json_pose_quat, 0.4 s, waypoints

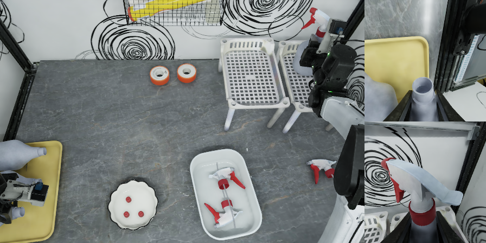R 628 -414 240, 98 -16 -9, -16 -99 -1, 36. L 166 417 122, -35 -1 -94, -94 -6 35, 35. Camera 6 1 845, 50 -1 -87, -2 -100 0
{"right": {"position": [0.628, -0.414, 0.240], "rotation": [0.052, 0.734, -0.064, 0.674], "gripper": 0.036}, "left": {"position": [0.166, 0.417, 0.122], "rotation": [0.124, 0.718, -0.674, -0.124], "gripper": 0.035}}

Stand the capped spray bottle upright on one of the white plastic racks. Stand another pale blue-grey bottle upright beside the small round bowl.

{"right": {"position": [0.626, -0.420, 0.235], "rotation": [0.058, 0.735, -0.068, 0.672], "gripper": 0.030}, "left": {"rotation": [0.125, 0.718, -0.674, -0.124], "gripper": 0.028}}
